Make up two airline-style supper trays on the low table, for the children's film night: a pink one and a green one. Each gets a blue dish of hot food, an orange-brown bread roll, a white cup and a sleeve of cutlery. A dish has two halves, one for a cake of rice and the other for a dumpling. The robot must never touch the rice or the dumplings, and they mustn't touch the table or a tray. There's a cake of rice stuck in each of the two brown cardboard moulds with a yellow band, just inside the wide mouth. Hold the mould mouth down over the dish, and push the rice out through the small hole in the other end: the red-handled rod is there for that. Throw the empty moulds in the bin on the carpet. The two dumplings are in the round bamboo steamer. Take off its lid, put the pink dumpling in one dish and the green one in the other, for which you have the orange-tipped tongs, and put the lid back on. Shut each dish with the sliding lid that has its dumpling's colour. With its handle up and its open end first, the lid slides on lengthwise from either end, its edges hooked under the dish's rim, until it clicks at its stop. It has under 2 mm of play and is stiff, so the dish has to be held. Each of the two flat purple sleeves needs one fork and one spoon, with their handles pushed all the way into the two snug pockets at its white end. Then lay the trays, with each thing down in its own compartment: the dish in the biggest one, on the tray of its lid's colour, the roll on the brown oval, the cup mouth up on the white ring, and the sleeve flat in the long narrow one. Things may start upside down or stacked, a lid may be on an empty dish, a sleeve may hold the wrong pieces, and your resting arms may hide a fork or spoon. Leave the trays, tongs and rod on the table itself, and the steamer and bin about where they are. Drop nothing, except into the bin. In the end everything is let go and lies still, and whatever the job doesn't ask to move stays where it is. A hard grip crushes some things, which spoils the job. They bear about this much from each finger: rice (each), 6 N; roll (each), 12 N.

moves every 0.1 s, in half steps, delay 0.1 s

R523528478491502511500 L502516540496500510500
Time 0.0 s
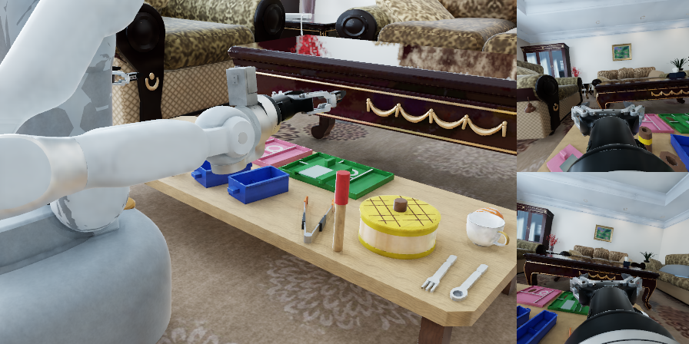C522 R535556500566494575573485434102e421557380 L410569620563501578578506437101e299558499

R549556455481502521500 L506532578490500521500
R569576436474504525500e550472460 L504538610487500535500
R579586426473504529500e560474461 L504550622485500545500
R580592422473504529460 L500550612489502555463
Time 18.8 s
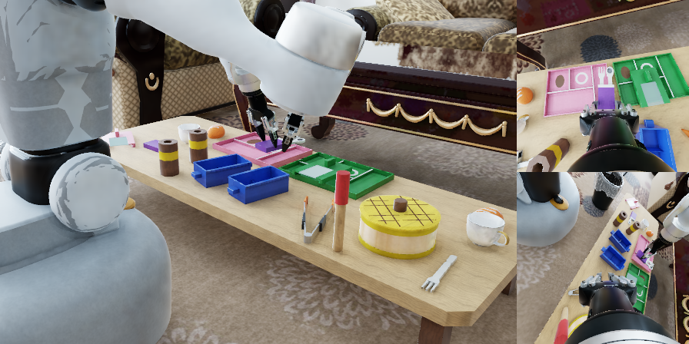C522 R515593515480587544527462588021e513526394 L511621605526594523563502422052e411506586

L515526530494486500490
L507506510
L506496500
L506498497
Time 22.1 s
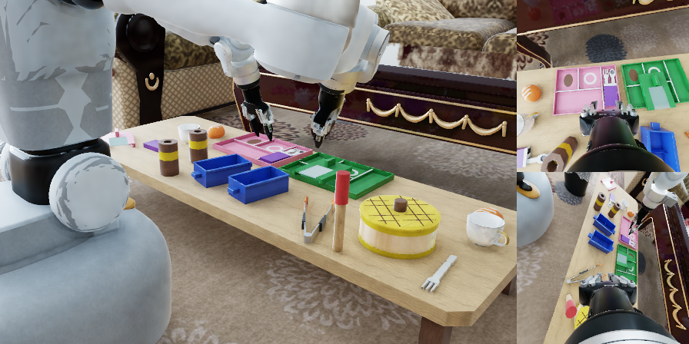C522 R536589510498584554553455572023e510512386 L504616610527594519561499421057e402503590

R606516408504556499508 L376446542500546494519
R603522405504558499500 L375458544499548493519e368428520
R593536398503560503500 L372472547500552492514e383432506
R586540396506560509500e494434511 L365480556501554493500
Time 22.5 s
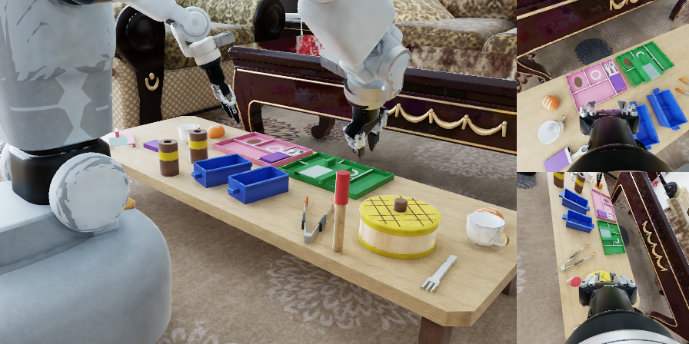C522 R558590493521580556577451541032e507488381 L481606618538592507528496404073e375490598

R580546396507560513500e498460510 L362494556500554494500
R575552396508558514500 L366498561501554493500
R562560403511556520500 L368508565503552492500
R555562407514556523500 L368516568501552493500
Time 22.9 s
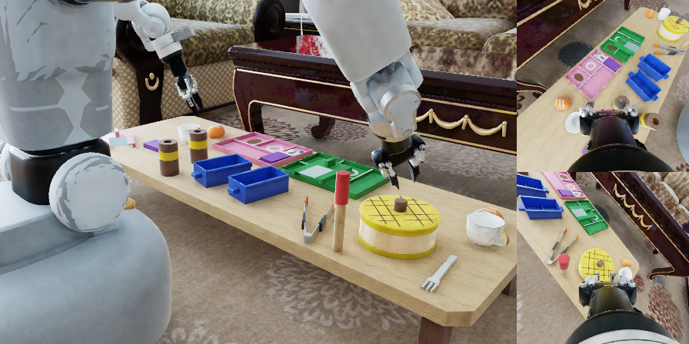C522 R572598476535579550590457505032e506480383 L457604626542590491490495401075e358485597

R545566420515554527500 L369532566503550494500
R535572424514552531500 L370544568503546494500
R523572435512548533500 L379560559501540496500
R515572441511546531500 L390572560503534497500
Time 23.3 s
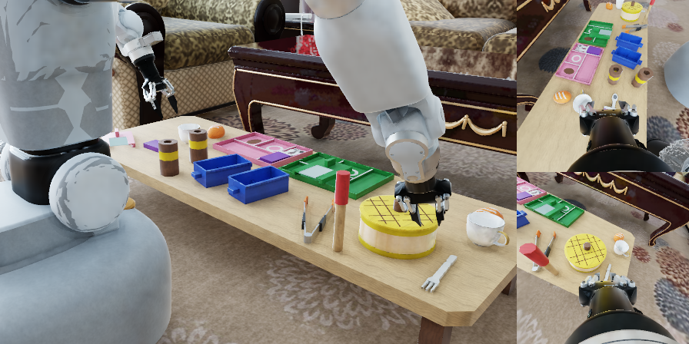C522 R581613458536582544590482460032e507488382 L429611638541587473448498414075e354493598

R506562455508538526500 L423574544503526497500
R500554466505530523500 L447570535501518499500
R500530483503516514500 L477540520503508500500
R504508496 L493514513
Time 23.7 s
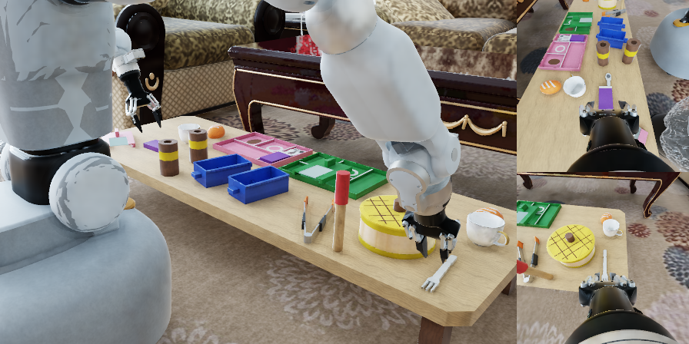C522 R582625450531586540579500438032e508496381 L414625644537586466433499425075e361509599

R506496503 L501496504
R501498504 L501496501
R500498503 L501496501
R500498503 L501496501
hold
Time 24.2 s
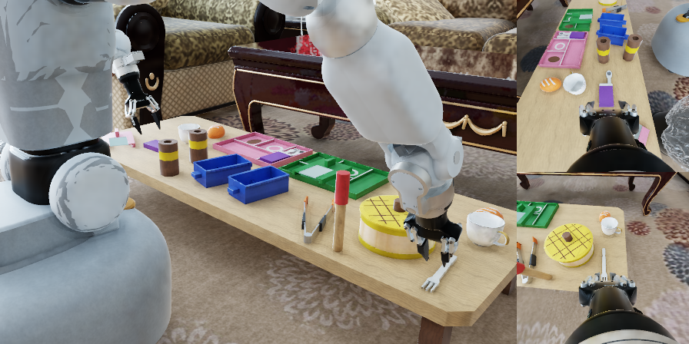C522 R582625450531587539578501437032e508497381 L414625645537587467434500425075e362510599

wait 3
R506518509 L507512493
R511536514 L513524487
R508528509 L509522483
R511520506 L507522485
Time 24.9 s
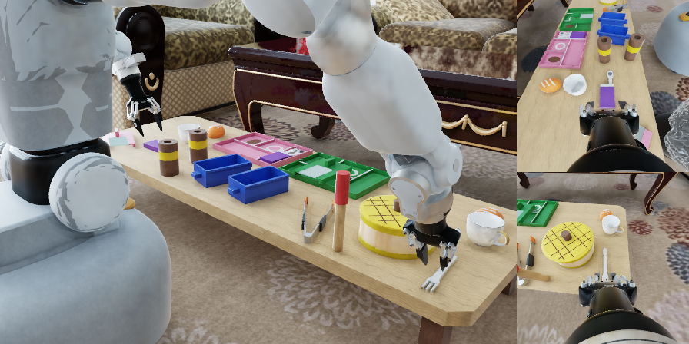C522 R583630452530587540578501437032e508503381 L415627644538587468434501425075e362511599

R513522507 L509520489497502500500
R508526509 L507522487
R510518504 L506516494
R510512504 L507512496
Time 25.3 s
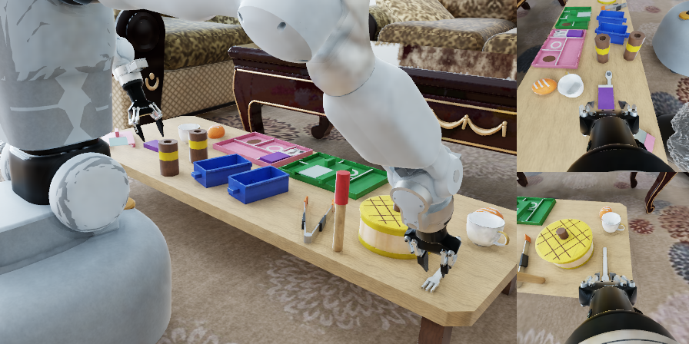C522 R584634453530587540578501437032e508508382 L416631642537587466433500426075e364513599

R507512504 L509512494
R507514504 L507512493
R506512503 L504510496
R506510503 L506510494
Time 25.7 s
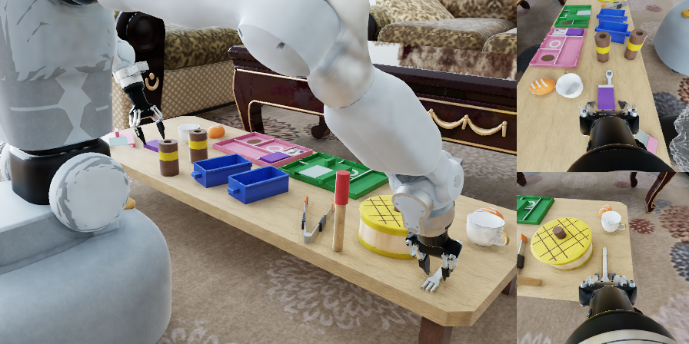C522 R586636454531587540578501437032e508513383 L417633642537587466433500426075e365515598

R503510503 L506510494e494508500
R500510500499502499468 L504506496500500500460e493506499
R500500500500500500468 L500500500500500500460
R500500500500500500480 L500500500500500500460
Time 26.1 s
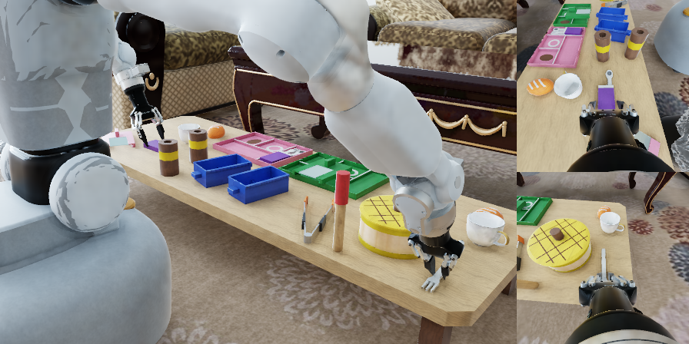C522 R587637455532586540578501437016e508514383 L418635641537587466433500426058e364516598

R503500494499500499489 L500500500500500500460
R503500497499500499489 L501500501500500500460
R503500497500500500489 L501500501500500500460
R500500497
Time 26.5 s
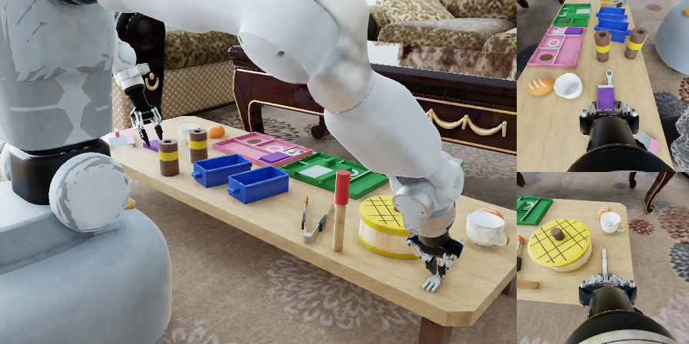C522 R587637455531586540578501437012e508514383 L418634641537587467433500426052e364516598

R503500497
hold
hold
hold
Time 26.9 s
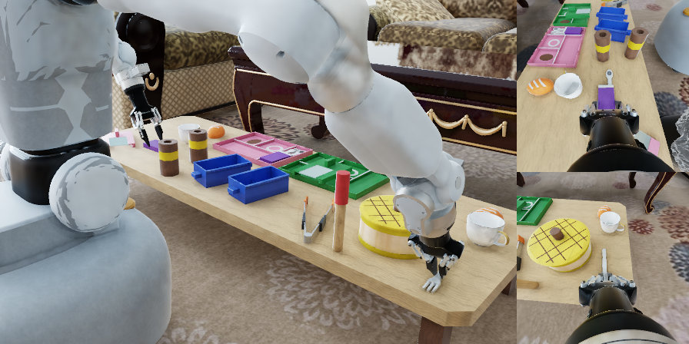C522 R587637455532586540577501437012e508514383 L418635641537587466433500426052e364515598

hold
R500474500 L501476499
R500446500497498500490 L501452499
R529424519494492494490 L504422484
R556418543497488491490 L505410462
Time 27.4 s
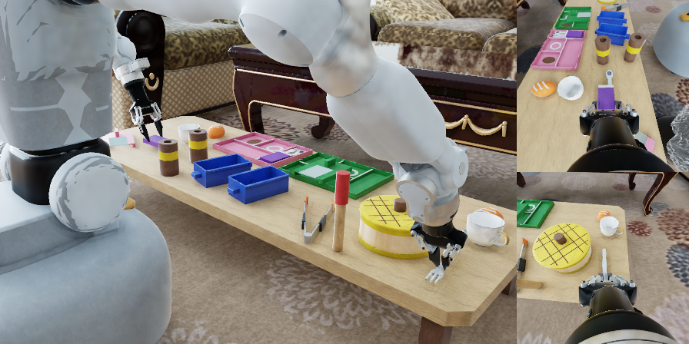C522 R588630455531587538578499438012e508510383 L418628641536587467433499425052e361509598

R567408572497482486490 L519400431500502497490
R565406584496478482490 L532398413
R538412611495470477490 L551408397500502494490
R520422620493464473490 L562418395503500494490e428454475
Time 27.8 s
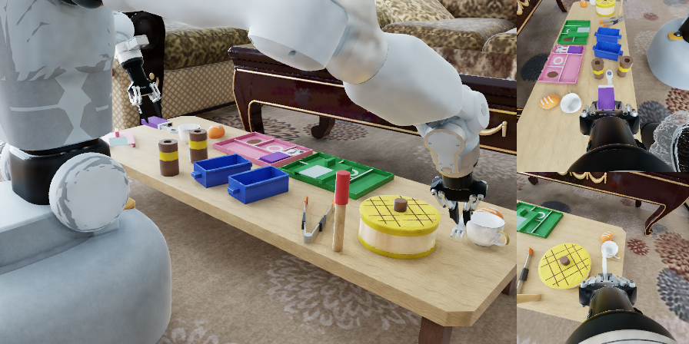C522 R600612468535585539586487451012e510512385 L422609629537587468434500425052e346492596

R484438636493454473490 L571432389506500494490
R464452633490448473490 L583438391510500490490
R440468631493442479490 L588452386514500489490
R428476629495440483490 L589460388517498486490
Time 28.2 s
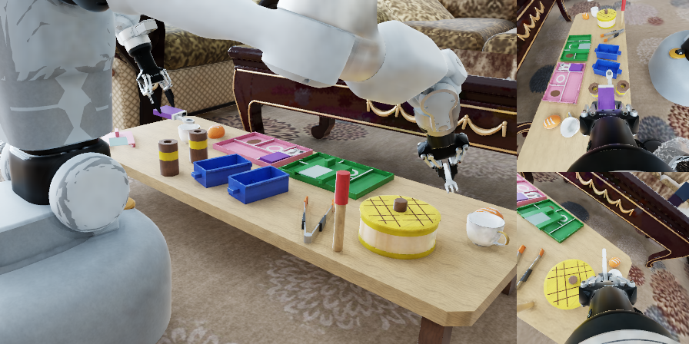C522 R598601494537581546593466484012e514518391 L436597609541588476437508423052e335485592

R414492615494440489490 L592470388520496480490
R401498611496438493490 L595478391521494479490
R394508595497440497490 L596490389521498479490
R387514588500444500490 L599498389521502479490
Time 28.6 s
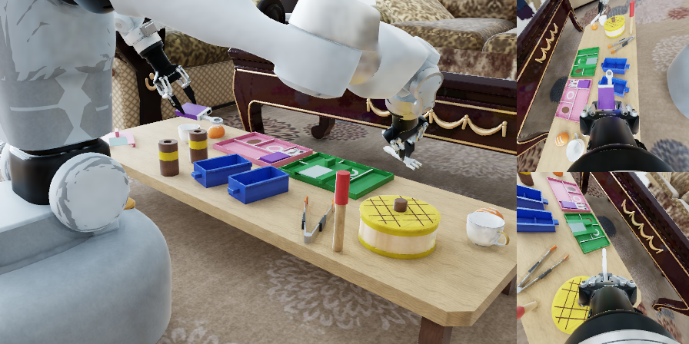C522 R580599517521580556587459527012e517523399 L456592591554584493445529422052e336484592

R382524571501450501490 L599510395514506483490
R373530562503454503490e500538528 L600516399507510487490
R372536544501462501490e493536515 L604528415503516494490
R371536534503470503490 L607538423500520500490
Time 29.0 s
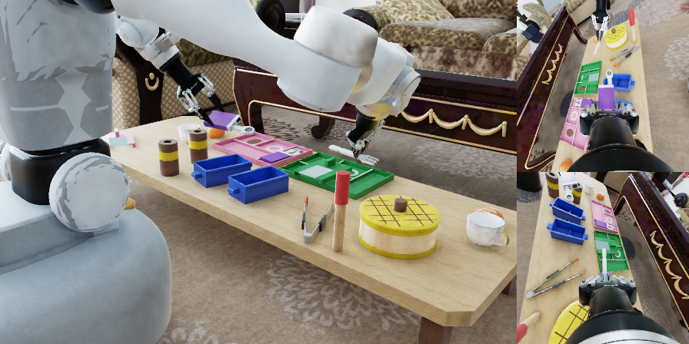C522 R556604531500580560572458555012e518528405 L477594571563578498445543428052e356486597

R389532518503476503490 L607550449501516501490
R405532509500482503490 L602560462501512501490
R448520501499490501490 L581562483501506501490
R479508501 L562556498
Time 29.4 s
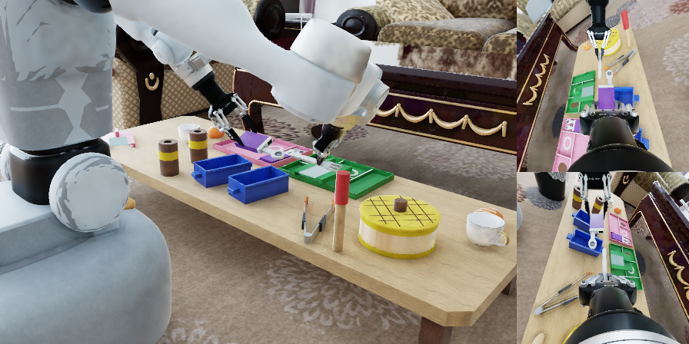C522 R536609534490579561564458565012e517532405 L498605560561578492437542435052e382492597

R497502500 L532534505
L511510503
L503498503
hold
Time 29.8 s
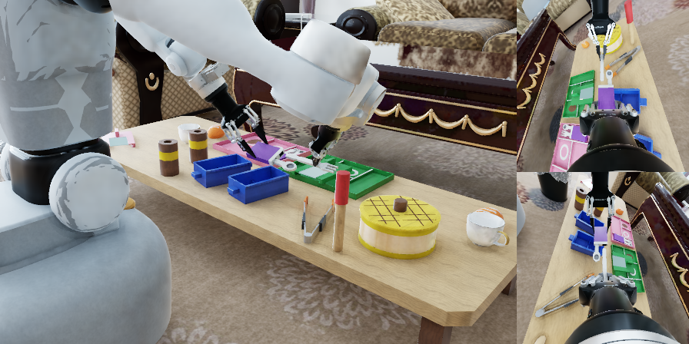C522 R535610534489579560563459566012e517532405 L503610560561579492437542435052e390496596

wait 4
R491500508
R487500515501502499490
R489500514
R489500508
R489502508
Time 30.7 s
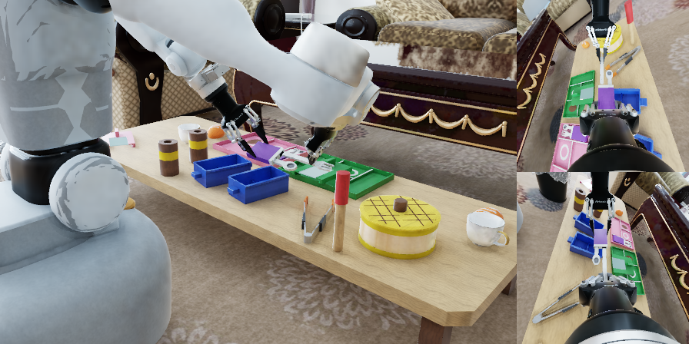C522 R533610537490579561563458565012e517533406 L503610560561579492437542435052e390496596

R490502510
R490500510
R493498510
R491500508
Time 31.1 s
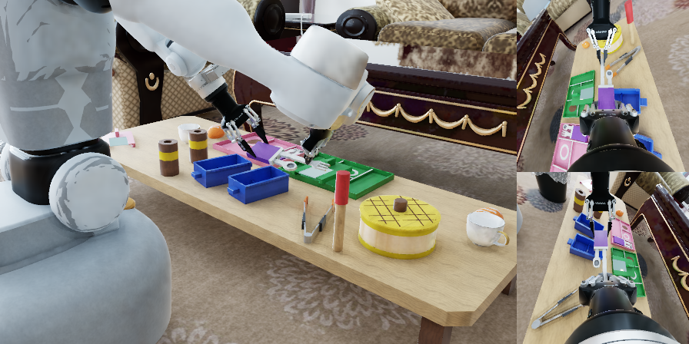C522 R531610538490579561563458565012e517534407 L503610560561579492437542435052e390496596

R494500506
R494500503
R496500501
hold
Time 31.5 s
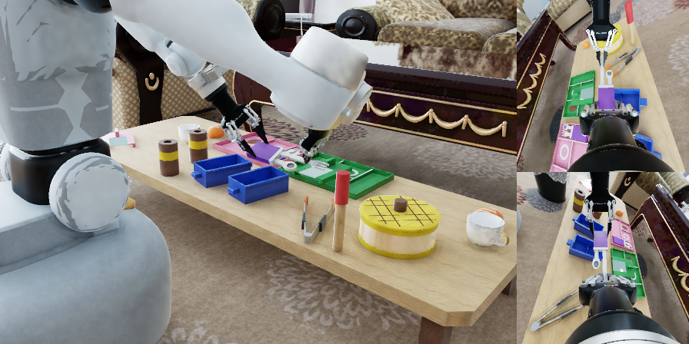C522 R530610539490579561563458565013e517534408 L503610560561579492437542435052e390496596

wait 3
R486500511
R474500522
R470500529
R471500528
R473500527
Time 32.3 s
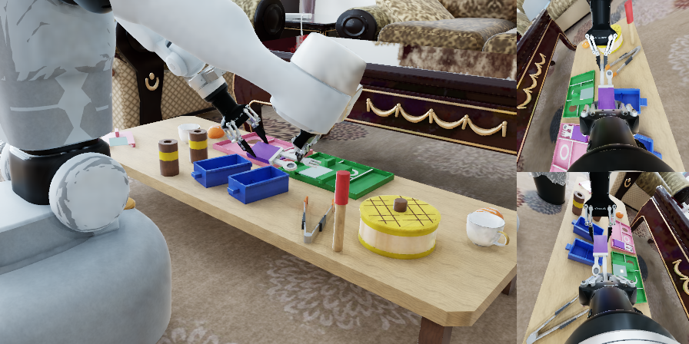C522 R526610544490579561563458565013e517537410 L503610560561579492437542435052e390496596

R473502527
R483502514
R483502514
R483502514
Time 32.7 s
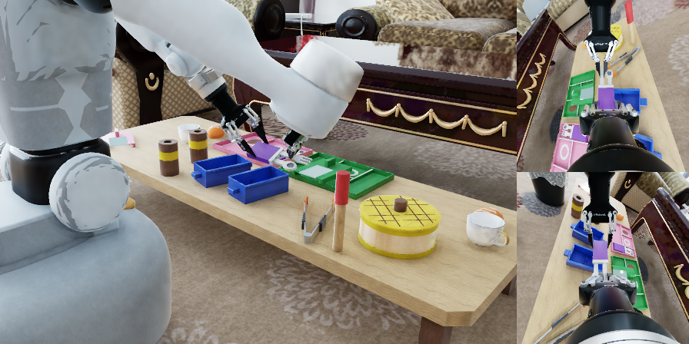C522 R521610548490579561563458565013e517539414 L503610560561579492437542435052e390496596

R480502517
R490502507
R491502506
R490502507
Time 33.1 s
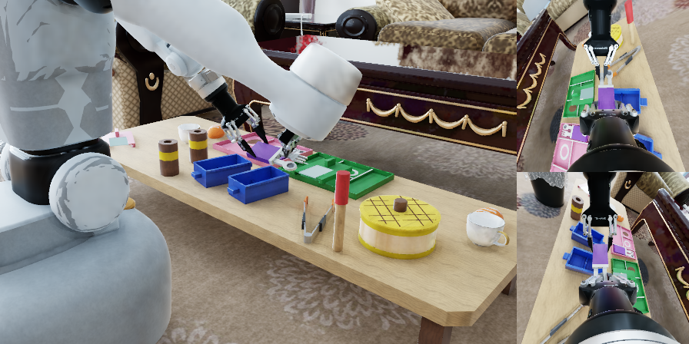C522 R519610551490579561563458565013e517540416 L503610560561579492437542435052e390496596

R487502510
R489502508
R489502508
R490502507
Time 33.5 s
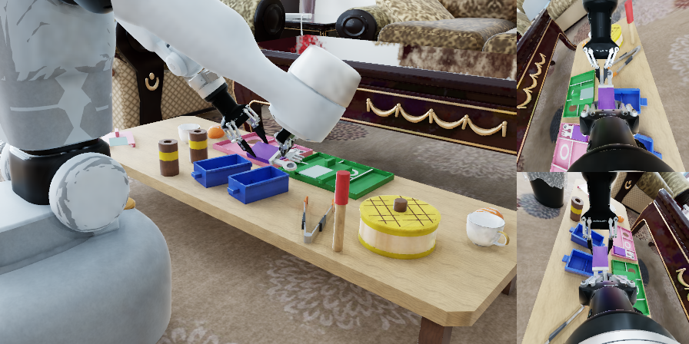C522 R517610552490579561563458565013e517541417 L503610560561579492437542435052e390496596

R493500504
R493500501 L501498496
R493500501 L501498496
R493500501 L501498496
R493500501 L501498496
R493500501 L501498496
R493500501 L501498496
R493500501 L501498496
R493500501 L501498496
R493500501 L501498496
R493500501 L501498496
R493500501 L501498496
R493500501 L501498496
R493500501499500501514 L501498496
R493500501499500501510 L501498496
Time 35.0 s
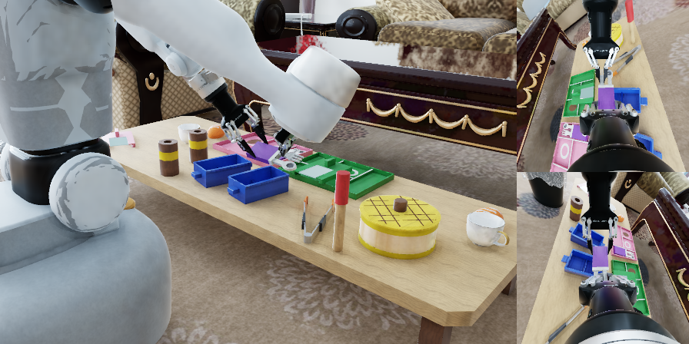C522 R517610553491579561564458565013e517542418 L503611560561579492437542435052e390496596

R494500503500498500507
hold
hold
hold
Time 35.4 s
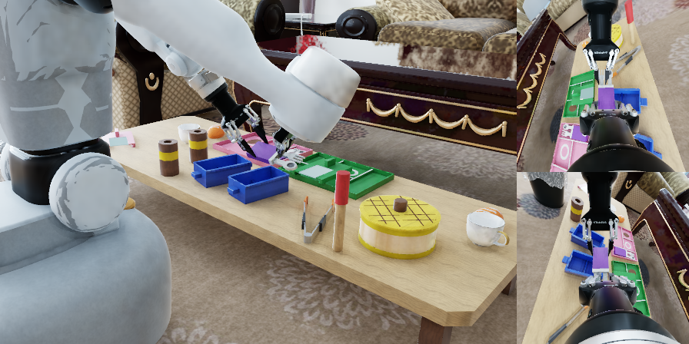C522 R516610553490579561563458565021e517541417 L503610560561579492437542435052e390496596

R502480484
R505458470
R510446468
R517450469 L496504507
R523468483511516509540 L513496510508514511490
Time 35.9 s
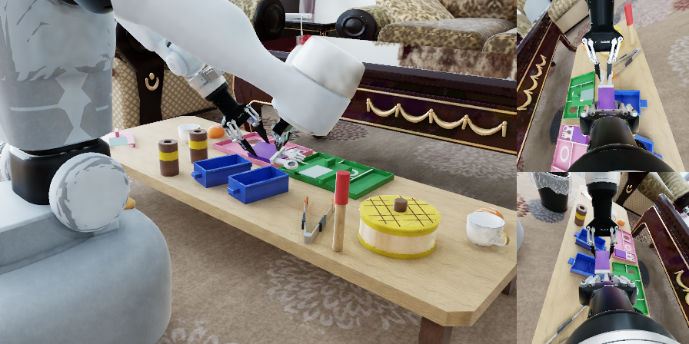C522 R514603548488579560563459566021e517538413 L504610559562578491437543435052e391495595

R528484498522526520540 L532484513514528520490
R527502493527532530540 L561464522520536520490
R530500493529538533525 L563464525521540521490
R530502490525532526513 L558468525518534519490
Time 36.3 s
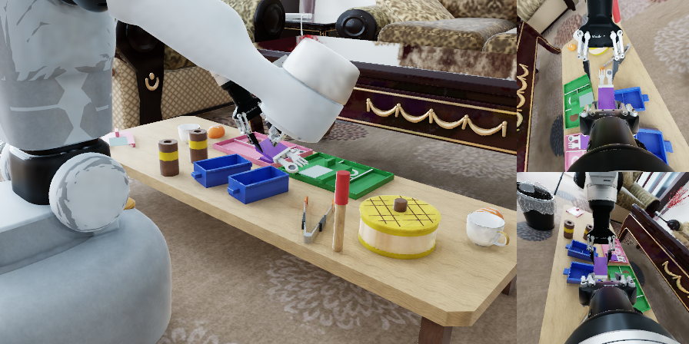C522 R516599549487564575580462546067e513538404 L510607559547587486419537455052e402488590

R526504492520526520505 L548474526515526516490
R526502495510516510500e479516484 L524490519510512510490
R518504493e489510494 L511496511e504508499
R517498497 L497504506e493512507
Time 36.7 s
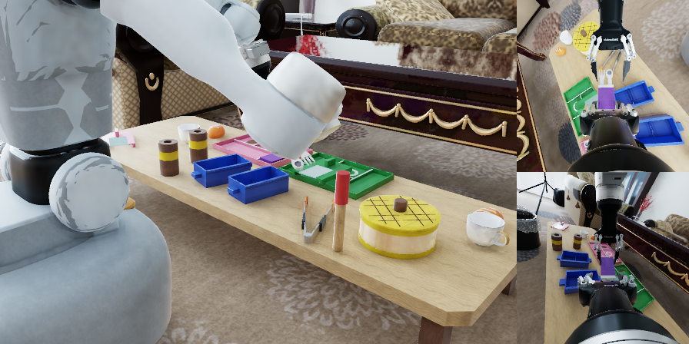C522 R518599548490553584590469530076e508541398 L518602562537592487410532471052e414483582

R516500496 L499504499
R514500497 L497504500
R514500497 L499504501
R511502497 L499502501
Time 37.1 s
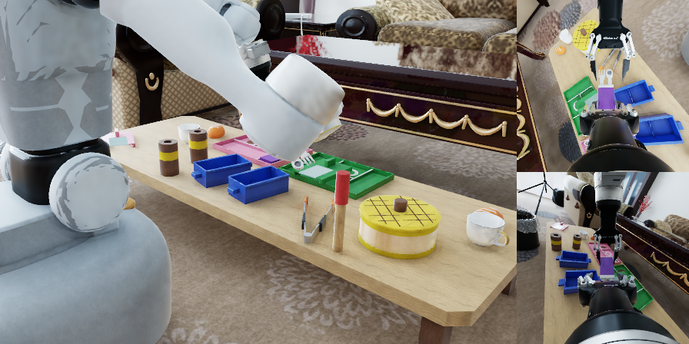C522 R519599548491553584590469530076e508541398 L518602562537592488410532471052e413484583

R509500497
R506500497
hold
hold
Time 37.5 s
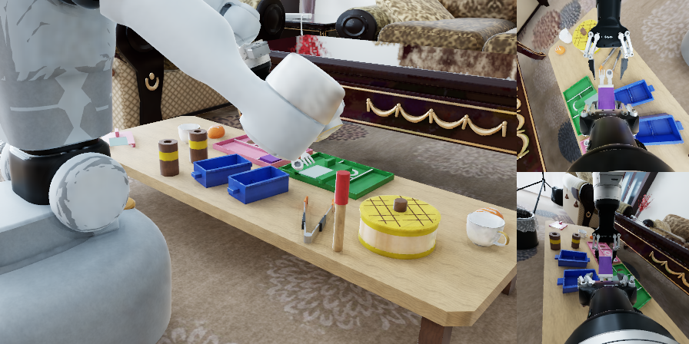C522 R520599548491554584590468529076e508541399 L517603562536592488410532471052e413484583

hold
R504514521
R508526543
R499530548
R497528542
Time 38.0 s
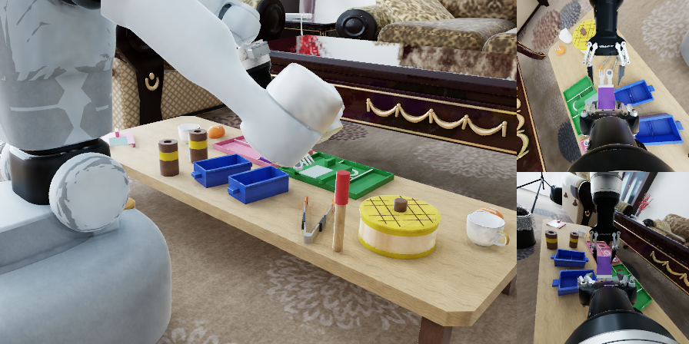C522 R521601552492554584590468529076e508545402 L517603562536592487410532471052e413484583

R494518528
R496510516
R497504506501498501460
R494502503501498501460
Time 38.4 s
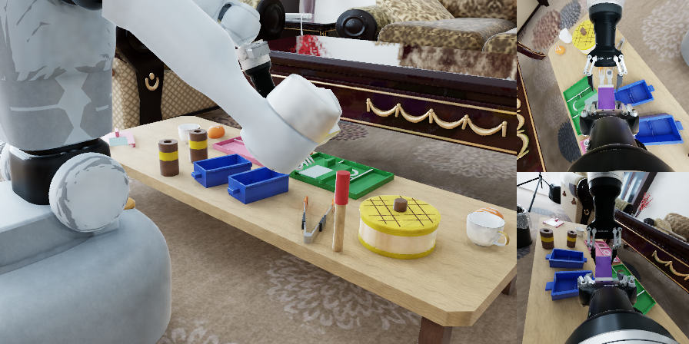C522 R521605558492554584590468529071e508549408 L517603562536592487410532471052e413484583

R494502503501500501460
R497500503500500500460 L497502497
R499500501500500500460 L497502497
R499500501500500500460
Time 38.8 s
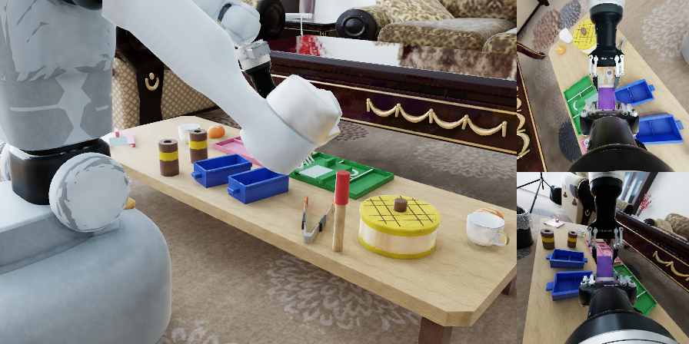C522 R520605558491553584590468529052e508549408 L518602563537592488410532471052e413484583

hold
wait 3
L500500497500500500525
L500500497500500500525
L500500497500502500522
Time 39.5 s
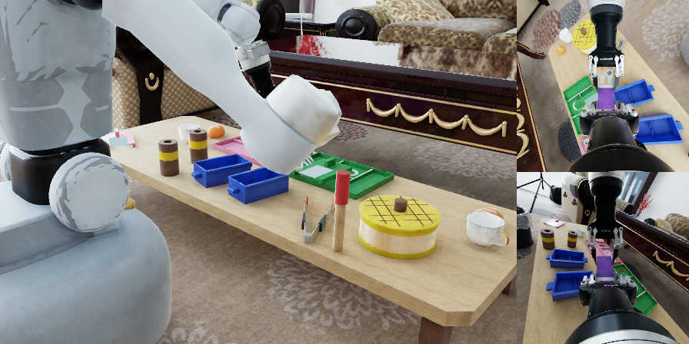C522 R520605558491553584590468529052e508549408 L517603562536592487410532471061e413484583

L501498504501500499507
L503498506
L501500504
hold
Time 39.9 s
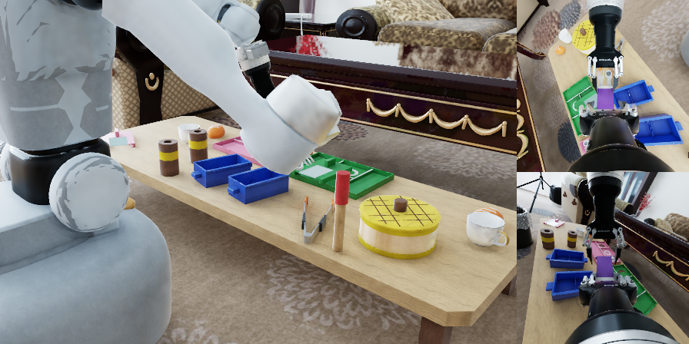C522 R520605558492553584590468529052e508549408 L517603562537592487410532471075e413484583

hold
L494480506
L487462507
L484454507
L484460501e470488515
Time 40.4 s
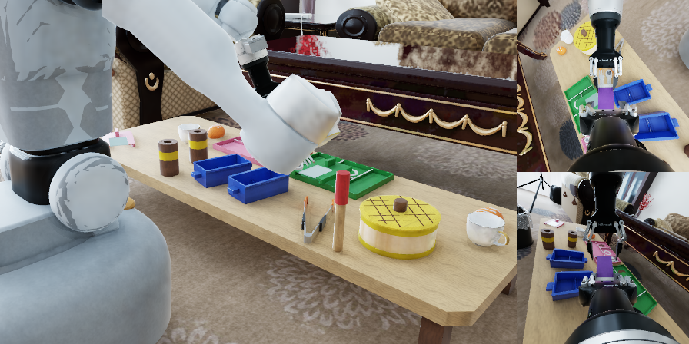C522 R520605558491553584590468529052e508550408 L516598563537592488410532471075e410482584

R516500504497520503490 L470468518e457494522
R531500506496540504490 L460472533
R552500513497554508490 L449474547
R578502519496562513490 L444472552
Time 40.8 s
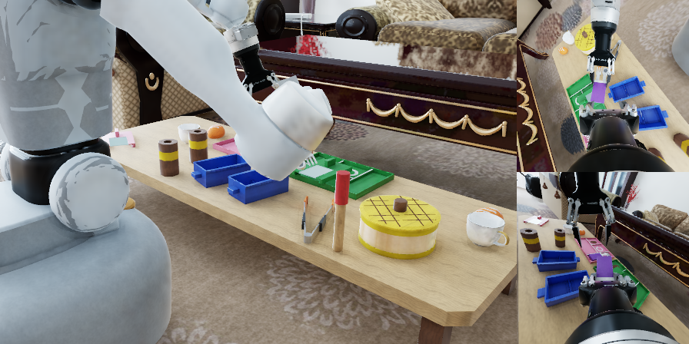C522 R527606559508555583595470511052e505553409 L509592568537592488410532471075e401479588

R607508524497560517490 L449474547
R627514527498556518490 L459478541
R643528523497554520490 L477488520
R637536526498550524490 L491498506
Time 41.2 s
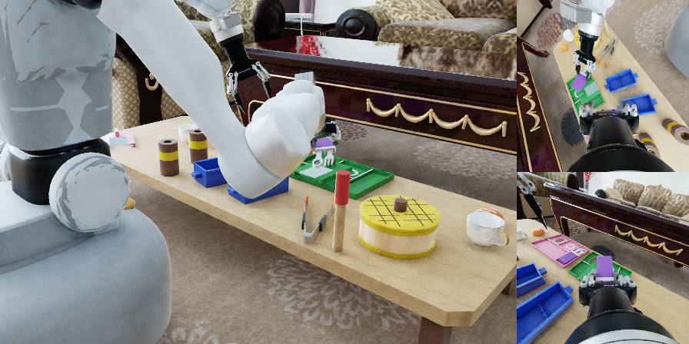C522 R545607564532559574595480475052e500563419 L501587576537592488410532471075e392475591

R627556521493550530490e526496606 L497502497
R617570517490552532490e551464607
R583570508484542524490
R549566502486532520490
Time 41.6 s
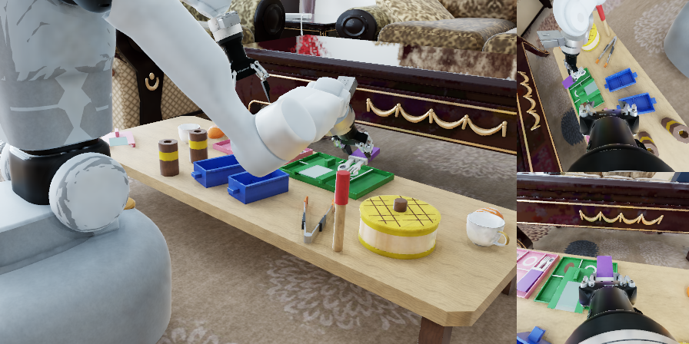C522 R570617569543569558581498442052e503564441 L500587577537592488410532471075e391475591

R518544499491518511490
R510518496494506503490
R501506496e507492499
hold
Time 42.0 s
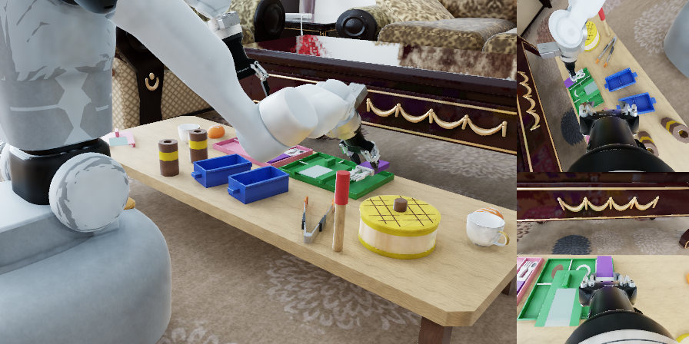C522 R576625570544577547572501431052e505562452 L500587577537592488410532471075e391475591

R503500494
R503500497
R503502497
R501502496
